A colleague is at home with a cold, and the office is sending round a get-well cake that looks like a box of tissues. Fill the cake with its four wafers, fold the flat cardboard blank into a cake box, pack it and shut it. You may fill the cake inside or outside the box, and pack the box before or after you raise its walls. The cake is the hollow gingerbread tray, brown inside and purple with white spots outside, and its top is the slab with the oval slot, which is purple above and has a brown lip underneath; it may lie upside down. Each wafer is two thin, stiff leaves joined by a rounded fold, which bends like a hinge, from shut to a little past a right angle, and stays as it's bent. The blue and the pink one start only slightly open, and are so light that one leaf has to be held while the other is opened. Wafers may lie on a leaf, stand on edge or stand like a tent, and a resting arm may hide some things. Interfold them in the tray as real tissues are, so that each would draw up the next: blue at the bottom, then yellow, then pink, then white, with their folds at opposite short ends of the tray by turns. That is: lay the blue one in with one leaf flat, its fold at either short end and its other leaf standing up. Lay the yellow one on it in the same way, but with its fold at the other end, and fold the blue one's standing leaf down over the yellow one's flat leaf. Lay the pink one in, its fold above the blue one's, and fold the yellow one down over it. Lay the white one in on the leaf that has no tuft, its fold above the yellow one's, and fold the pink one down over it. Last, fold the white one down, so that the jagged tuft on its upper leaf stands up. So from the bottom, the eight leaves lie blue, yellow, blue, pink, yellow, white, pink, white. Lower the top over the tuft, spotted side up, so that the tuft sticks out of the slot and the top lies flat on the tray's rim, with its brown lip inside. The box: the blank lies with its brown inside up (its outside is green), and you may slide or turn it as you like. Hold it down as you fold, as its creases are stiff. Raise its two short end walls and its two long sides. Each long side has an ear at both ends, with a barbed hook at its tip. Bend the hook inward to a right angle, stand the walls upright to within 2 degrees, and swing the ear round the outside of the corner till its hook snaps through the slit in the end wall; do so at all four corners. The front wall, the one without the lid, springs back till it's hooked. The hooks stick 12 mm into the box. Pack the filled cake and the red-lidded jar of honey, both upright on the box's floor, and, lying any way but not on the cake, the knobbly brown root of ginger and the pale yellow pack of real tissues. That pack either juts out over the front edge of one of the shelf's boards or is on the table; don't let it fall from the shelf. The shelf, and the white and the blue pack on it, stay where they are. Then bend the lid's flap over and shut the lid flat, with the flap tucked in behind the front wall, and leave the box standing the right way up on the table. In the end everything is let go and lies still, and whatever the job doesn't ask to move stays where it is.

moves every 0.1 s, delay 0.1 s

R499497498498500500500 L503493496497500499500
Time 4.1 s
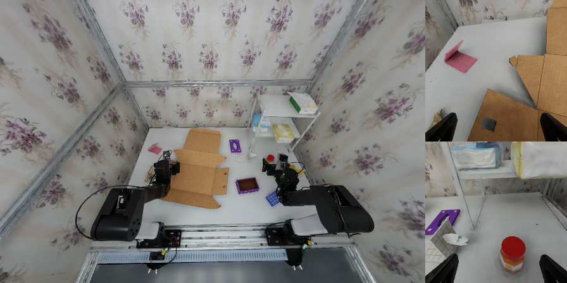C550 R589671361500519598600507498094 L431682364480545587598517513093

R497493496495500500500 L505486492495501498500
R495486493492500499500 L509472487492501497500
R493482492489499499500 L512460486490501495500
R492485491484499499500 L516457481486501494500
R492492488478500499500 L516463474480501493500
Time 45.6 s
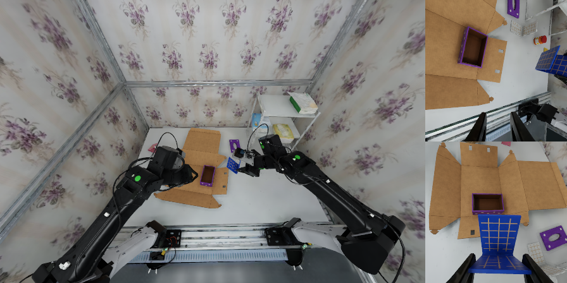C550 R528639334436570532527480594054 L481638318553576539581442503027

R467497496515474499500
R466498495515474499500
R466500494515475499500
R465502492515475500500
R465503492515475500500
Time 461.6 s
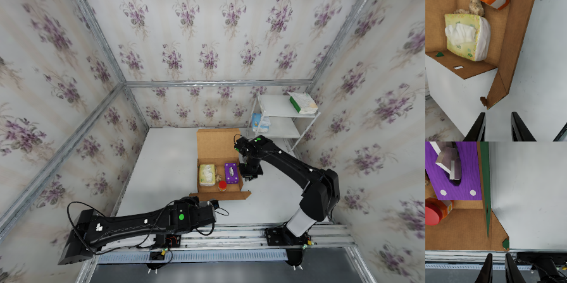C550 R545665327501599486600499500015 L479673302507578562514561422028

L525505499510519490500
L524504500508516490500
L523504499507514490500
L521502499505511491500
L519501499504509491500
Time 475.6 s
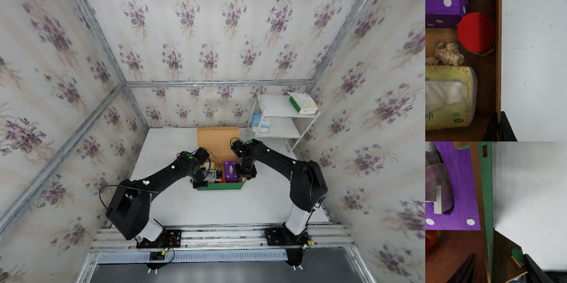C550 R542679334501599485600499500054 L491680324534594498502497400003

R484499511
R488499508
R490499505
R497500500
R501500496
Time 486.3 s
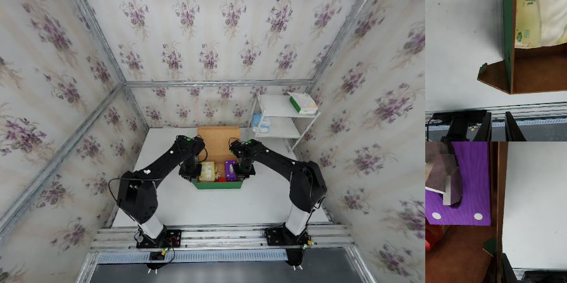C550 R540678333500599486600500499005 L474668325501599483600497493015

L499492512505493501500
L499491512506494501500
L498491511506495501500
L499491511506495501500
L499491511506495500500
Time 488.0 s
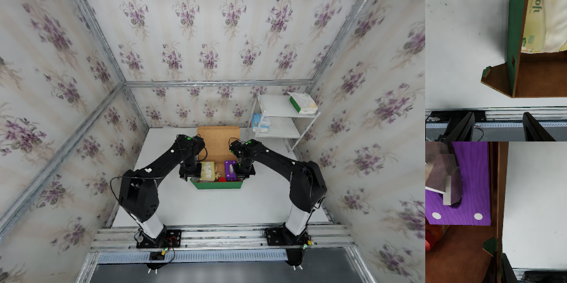C550 R540678333500599486600500499005 L473669326500599484600499497055

L501509512504497500500
L500509510504497500500
L500505509504497500500
L500503508504497500500
L500501508504497500500
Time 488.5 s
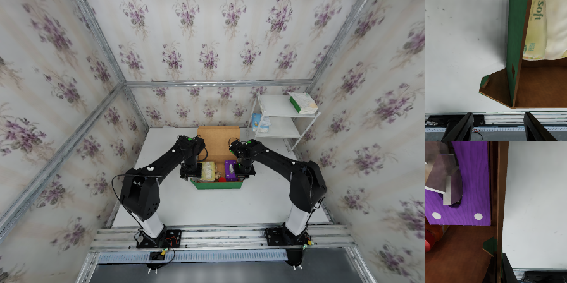C550 R540678333500599486600500499005 L474671328501599484600499498057

L500501508504497500500
L500501507504497500500
L500501507503497500500
L499501507503497500500
L499500506503497500500
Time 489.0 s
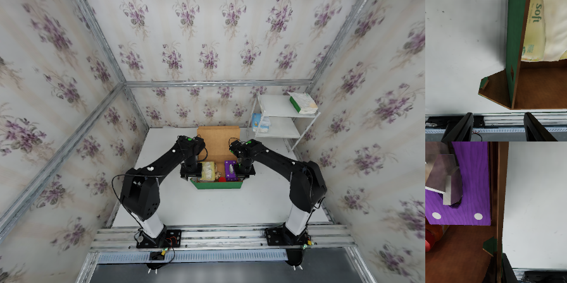C550 R540678333500599486600500499005 L474672328501599485600499498057

L499500506503497500500
L500500506503498500500
L500500506503498500500
L500500506503498500500
L500500506503498500500
L500500506504498500500
L500500506503498500500
L500500504503498500500
L499499503
L499499503
L499499503
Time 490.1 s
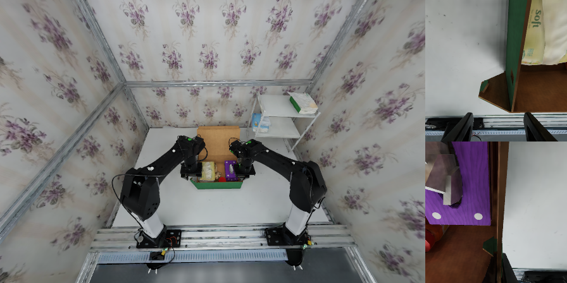C550 R540678333500599486600500499005 L474672329501599486600499499057

L499499502
L499499502
L499499502
L499499502
L499499502
L500498502
L500498502
L500497501
L500497501
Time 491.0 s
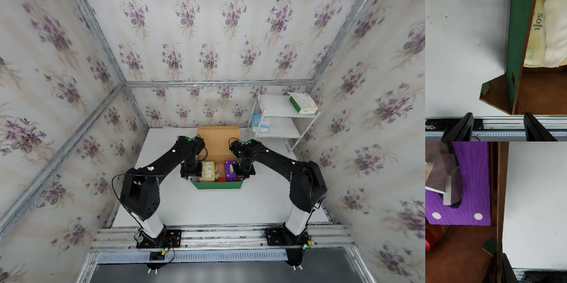C550 R540678333500599486600500499005 L474672329501599487600499500057

L500497500
L500497500
L500497500
L500505501
L500513501
L500518501
L501518502
L503513504
L503510505
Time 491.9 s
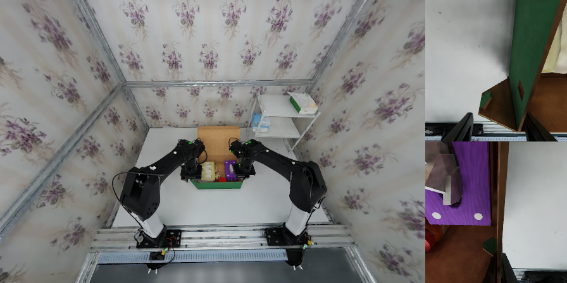C550 R540678333500599486600500499005 L473679328500599486600500500057

L503505505
L502503503
L505501505
L507501507
L510501509
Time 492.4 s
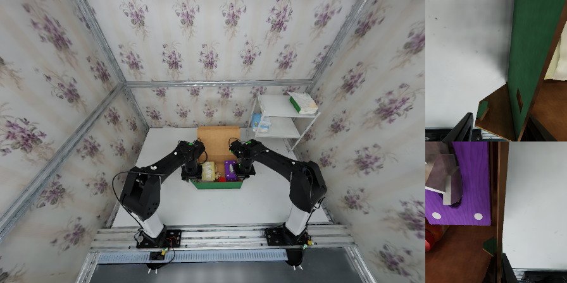C550 R540678333500599486600500499005 L474680330501599488600499500057

L513500511
L514498511
L515498510
L515498508
L517498508
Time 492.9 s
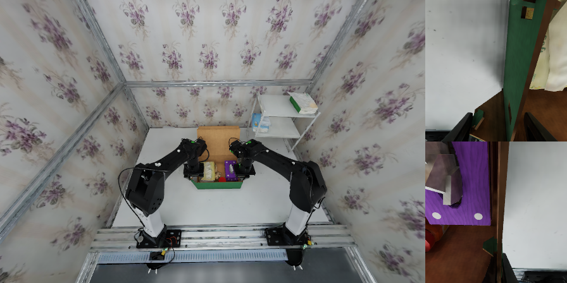C550 R540678333500599486600500499005 L476680334500599488600500502057

L517498507
L517498505
L514498502
L512498500
L507498495
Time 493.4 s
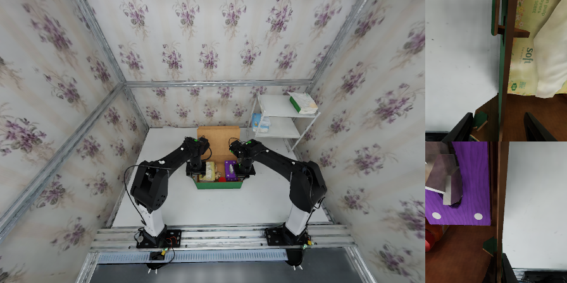C550 R540678333500599486600500499005 L478680336499599489600501502057

L502498490
L498498487
L494498483
L494494486
L496492491501501497500
L499493495502501497500
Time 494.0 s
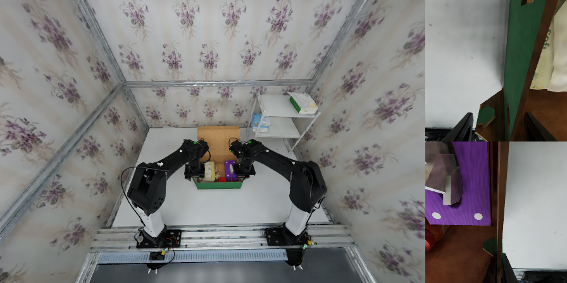C550 R540678333500599486600500500005 L476681332498599487600502502057

L500495497501501497500
L500496497
L501495498501501498500
L501495498
L501495498
L500495498501502498500
L500495498
L500496498
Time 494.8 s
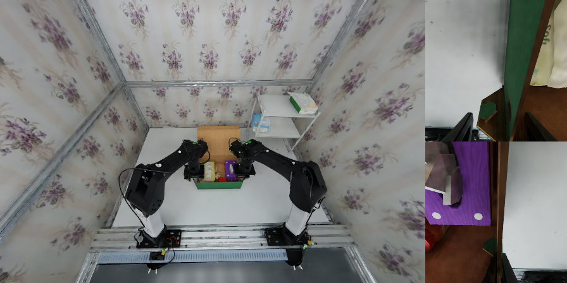C550 R540678333500599486600500500005 L476680331499599487600501502057

L500497498
L500497498
L500497498
L500497498
L500497498
L500497498
L500497498
L500498499
hold
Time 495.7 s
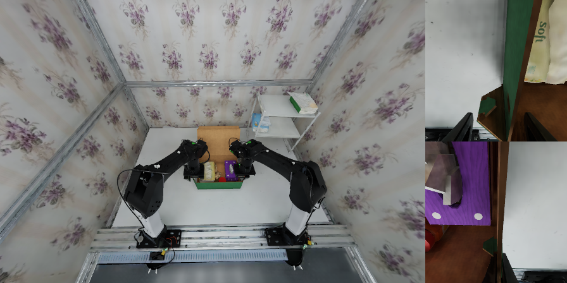C550 R540678333500599486600500500005 L476679331500599488600500500057

hold
hold
L502500501500500500460
L503500502500499500460
L505500503500499500462
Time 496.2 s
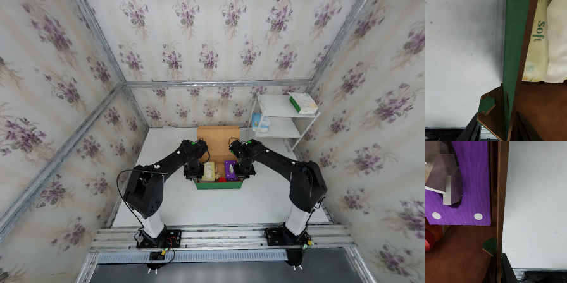C550 R540678333500599486600500500005 L476679331501599488600499500028

L505500503500499500482
L501501503500500502495
L500501503500500502495
L500501503500500502495
L500501503
L500501503
L500501503
L500501503
L500501503
L500501503
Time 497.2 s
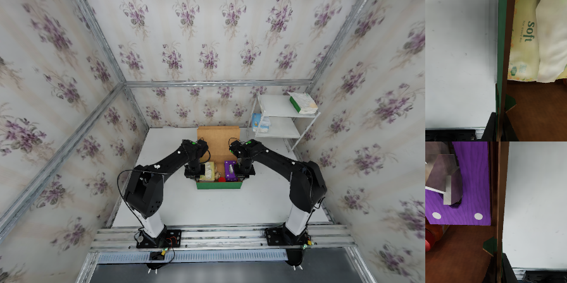C550 R540678332500599486600500499005 L478679331503599488600498501006

L500501502
hold
hold
hold
R500500500501499499519 L499501502500500501529
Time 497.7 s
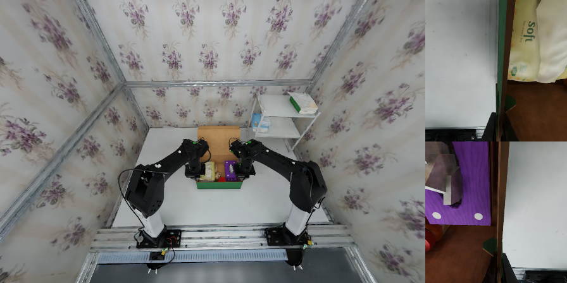C550 R540678332500599485600500499005 L478679331502599488600498501006

R500500500501499499519 L499501501500500501529
R500500500500499500515 L500501501500500500521
R499501501 L500501499
R497503501 L500502498
R496503500 L500502498
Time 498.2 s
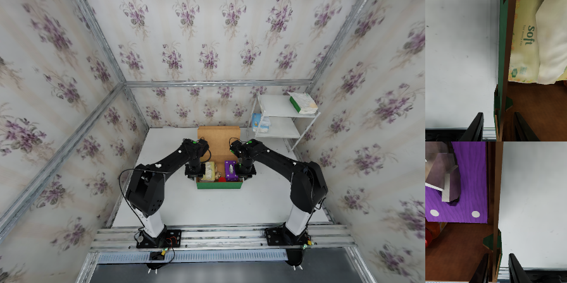C550 R541677332502599486600499502023 L478679332501599489600499501034

R496503500 L500502498
R496503501 L500501498
R496497501 L500494498
R496491500 L500486498
R496486501 L500479498
R495483501 L499476496
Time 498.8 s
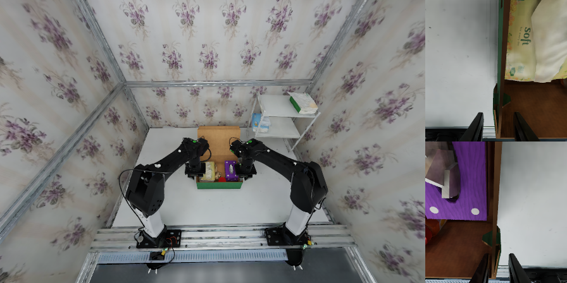C550 R542676332502599486600498502023 L478677333502599489600498501034

R497478501501503501500 L497473493
R500475500 L496471492498499500500
R513473498504503501500 L496468492501495499500
R526473496507503501500 L495467492504491497500
R538478495509503501500 L494470492506487495500
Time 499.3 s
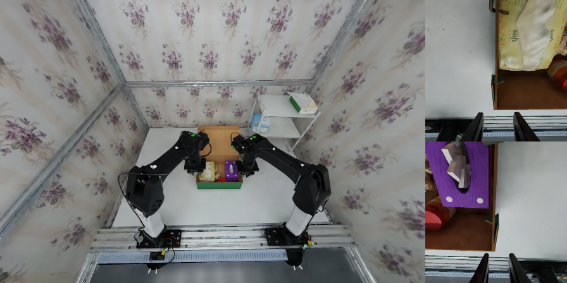C550 R543667333501600490600499502023 L479667334502600491600498502034

R543486495510502500500 L495470495508485494500
R542494496510501500500 L496472497509484493500
R526500501507500500500 L497482498506488494500
R524500505509500501500 L499484500506487493500
R525498507511500501500 L500484502507486492500
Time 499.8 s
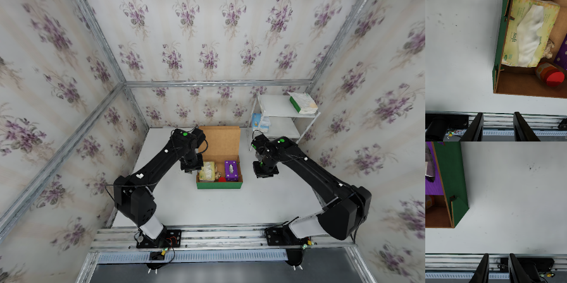C550 R561658328501600504600498500023 L477657333508600501598492516034

R534497505513501502500 L500482503509485491500
R524496507511500502500 L501485502507488492500
R523496508512499502500 L501485503507488491500
R526497509511499502500 L502486504507487491500
R533496507513499502500 L502483506508485490500
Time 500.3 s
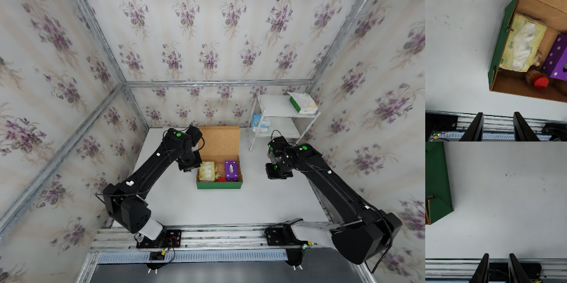C550 R574655326502599515600498499023 L477653334512599510595486528034

R524496509511500502500 L502486504507488491500
R522495509512498502500 L503484506507487490500
R524495510512497502500 L504482509507485488500
R525496510511498503500 L504482509507486488500
R524494511512497503500 L505476513509483486500
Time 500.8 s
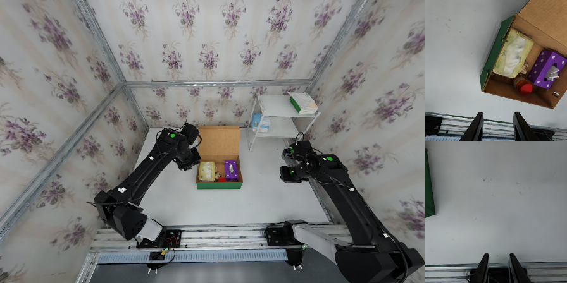C550 R588652323504596527600497496023 L477648336517597519588476541034

R520494512512495504500 L507470517510481484500
R517496513511495504500 L509465522511479481500
R513496514510495504500 L511461527512478479500
R505497516509495504500 L512460530512478478500
R501499516507496504500 L513459533511478477500
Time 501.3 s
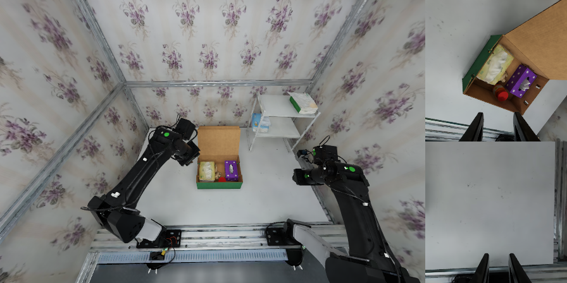C550 R600649321505593537600496497023 L479639344525591534569459559034

R498500516506497504500 L514459537510478477500
R496500516505498505500 L515461541509479477500
R496501516505499505500 L513475532506485482500
R496501516505499505500 L514480534504486482500
R497501516505500504500 L514478536504486482500
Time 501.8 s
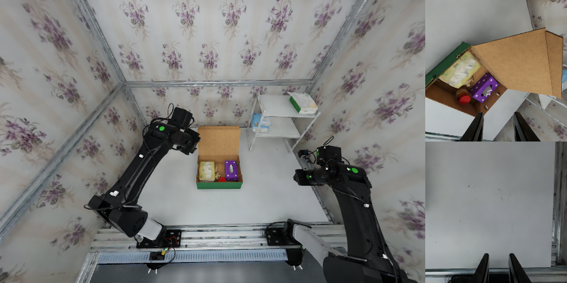C550 R600649322503592538600496500023 L482628355531582548546443568034

R497500516505500504500 L513477535505488483500
R497500516505500504500 L514478538505488482500
R497500515505500504500 L514479539505488482500
R497500515505500504500 L513481535505490484500
R497500515505500505500 L513484535504491485500
